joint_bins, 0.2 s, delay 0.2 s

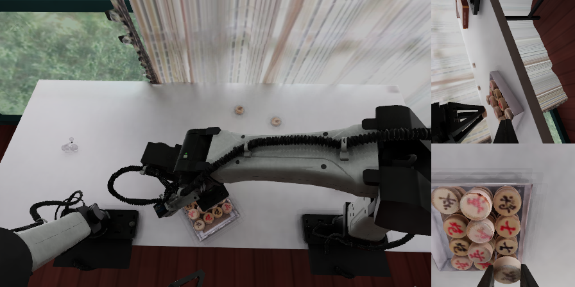R joints 78 109 81 -61 0 -46, 78 35 62, 1 1 -100, 84 55 1, 24. L joints -142 108 56 -57 -61 -21, -105 42 65, 67 -59 -46, -34 31 -89, 0. Camera -38 2 614, 41 2 -91, 2 -100 -1

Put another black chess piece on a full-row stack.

128 129 128 129 128 128 48 128 128 128 128 128 128 0
